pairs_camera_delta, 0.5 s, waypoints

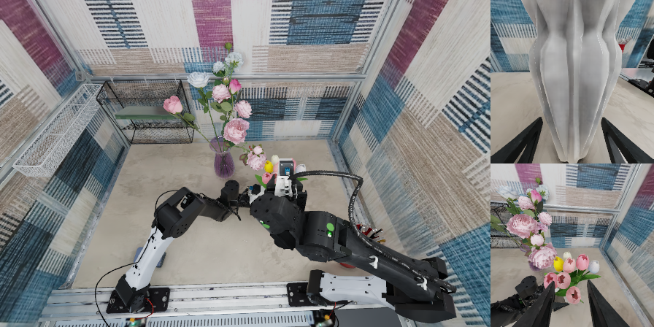R 102 39 576, 8 -63 77, 99 0 -10, 43. L 111 166 880, 100 8 0, -6 77 -63, 79. Camera 857, -1 -62 -79

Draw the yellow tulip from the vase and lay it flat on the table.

R: position x=+0 y=+0 z=+0 rotation rx=+0.0 ry=+0.1 rz=-0.1 grip=-1 | L: position x=+1 y=+1 z=+0 rotation rx=-0.1 ry=+0.3 rz=+0.0 grip=-36
